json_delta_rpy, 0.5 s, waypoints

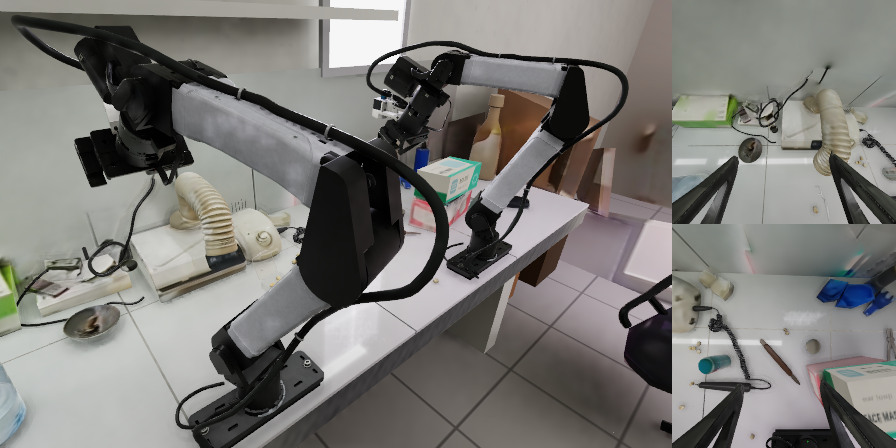R 250 -236 226, 50 0 -86, 2 -100 1, 75. L 270 348 313, 84 -3 -55, -1 -100 3, 92. Camera -350 476 519, 66 -58 -48, -65 -76 2

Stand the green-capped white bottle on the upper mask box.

{"right": {"position": {"x": -62.9, "y": 158.9, "z": -45.4}, "rotation": {"roll": 0.1, "pitch": -7.2, "yaw": -7.1}, "grip": 0.80}}
